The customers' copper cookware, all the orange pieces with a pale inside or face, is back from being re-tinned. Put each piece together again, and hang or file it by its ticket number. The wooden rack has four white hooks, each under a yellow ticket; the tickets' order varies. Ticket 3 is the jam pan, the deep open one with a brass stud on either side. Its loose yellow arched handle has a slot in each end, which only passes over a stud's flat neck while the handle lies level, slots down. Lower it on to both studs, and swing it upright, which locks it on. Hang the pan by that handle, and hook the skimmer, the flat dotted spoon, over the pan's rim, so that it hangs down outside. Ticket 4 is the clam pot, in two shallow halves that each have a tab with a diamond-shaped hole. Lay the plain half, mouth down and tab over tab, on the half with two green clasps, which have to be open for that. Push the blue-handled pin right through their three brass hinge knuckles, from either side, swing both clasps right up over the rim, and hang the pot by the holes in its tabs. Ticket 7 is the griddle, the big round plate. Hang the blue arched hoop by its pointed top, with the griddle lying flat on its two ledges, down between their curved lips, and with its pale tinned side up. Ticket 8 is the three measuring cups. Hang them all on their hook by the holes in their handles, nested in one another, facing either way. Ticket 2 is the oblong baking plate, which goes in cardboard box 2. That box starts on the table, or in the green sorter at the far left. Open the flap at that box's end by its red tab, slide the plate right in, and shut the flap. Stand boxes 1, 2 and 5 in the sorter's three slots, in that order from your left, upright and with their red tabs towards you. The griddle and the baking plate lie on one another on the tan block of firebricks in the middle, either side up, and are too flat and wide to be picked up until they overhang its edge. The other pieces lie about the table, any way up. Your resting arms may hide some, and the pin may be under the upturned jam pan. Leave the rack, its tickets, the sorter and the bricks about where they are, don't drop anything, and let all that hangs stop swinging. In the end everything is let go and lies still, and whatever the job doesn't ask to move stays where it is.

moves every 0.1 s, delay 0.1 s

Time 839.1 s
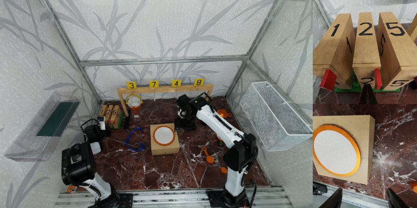C549 R532676345478597496597523508063 L406698371500544590600504498000

L504519469490501496500
L505522469489501495500
L505523468488501495500
L505522470489501495500
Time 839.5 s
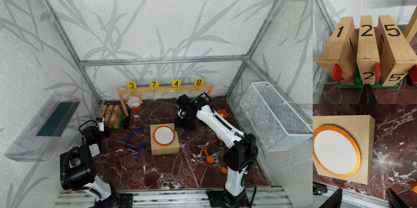C549 R532676345478597496597523508063 L406697369500543590600504498000

L505523473489501495500
L506524475489501495500
L506526477488501495500
L506526477488501496500
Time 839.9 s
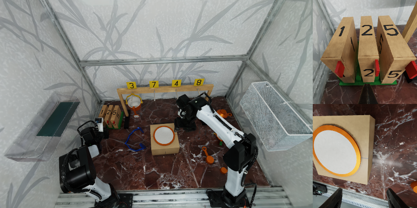C549 R532676345478597496597523508063 L406696368501543590600504497000

L505525477489501496500
L505524478489501496500
L505522481490501496500
L505517487492501496500
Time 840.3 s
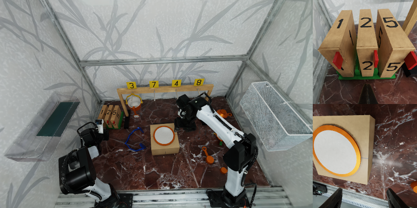C549 R532676345478597496597523508063 L406699364502547588600503497000

L504513491494500497500
L502509494496500498500
L501504497
hold
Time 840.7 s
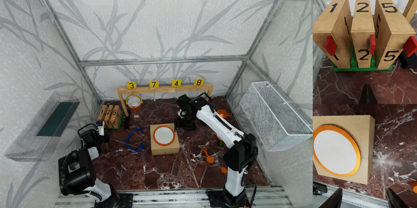C549 R532676345478597496597523508063 L407702362504551586600500496000

hold
hold
hold
L508500488496495496531
L516500476492490493531
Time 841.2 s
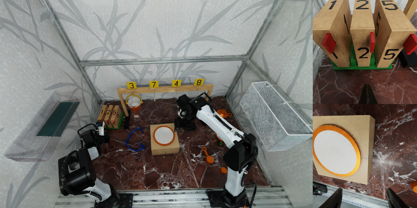C549 R532676345478597496597523508063 L408702361503552585600499496010

L516501477492490493520
L521504477489487490500
L524510476485483487500
L532513470482480485500
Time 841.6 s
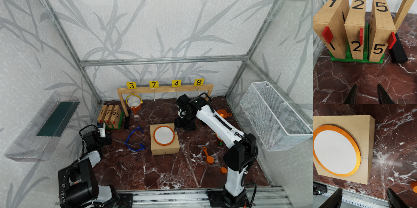C549 R532676345478597496597523508063 L415699354500557582600492505030

L533512468481478485500
L530513466480475485500
L528516465478474484500
L527515464478473485500
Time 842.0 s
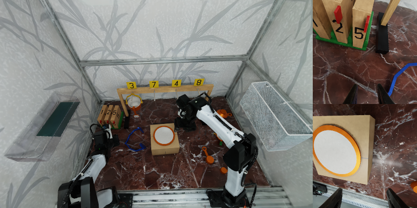C549 R532676345478597496597523508063 L430699347498569573596480521030

L526511467479473486500
L524505471481474487500
L519503474483475489500
L514503477485477491500
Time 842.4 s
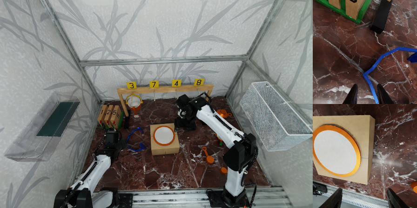C549 R532676345478597496597523508063 L441701339497581558587473542030

L506503483490482495500
L504503487491485497500
L504502490493487498500
L507500493494489498500
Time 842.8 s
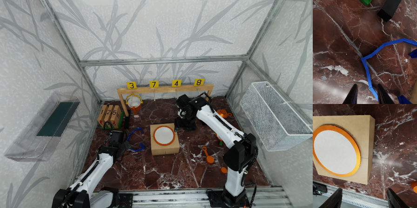C549 R532676345478597496597523508063 L445701334496586550579471555030

L506501494494491499500
L504502495494491500500
L504502495494492500500
L504502496495492500500
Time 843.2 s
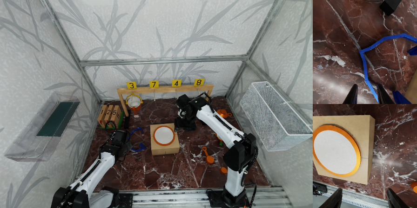C549 R532676345478597496597523508063 L448701332497588547575471560030

L504502496495493500500
L502502497496494501500
L499501499497495502500
L498501500498496503500
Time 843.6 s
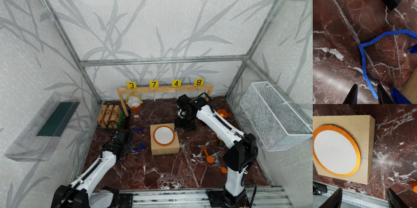C549 R532676345478597496597523508063 L450702331498590544572471563030

L497500501498496503500
L497500501498497503500
L497500501498497504500
L497500501499498503500
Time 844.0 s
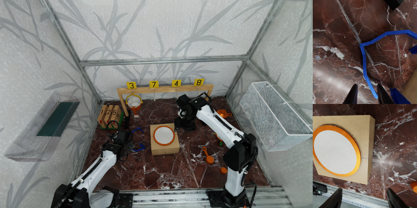C549 R532676345478597496597523508063 L450701332496590543571472565030

L497500500
L497500499
hold
hold
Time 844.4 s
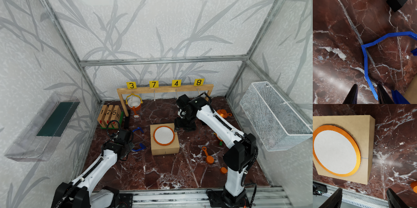C549 R532676345478597496597523508063 L449702331494590542570474566030

hold
hold
L500508509
L500515515
L500519519
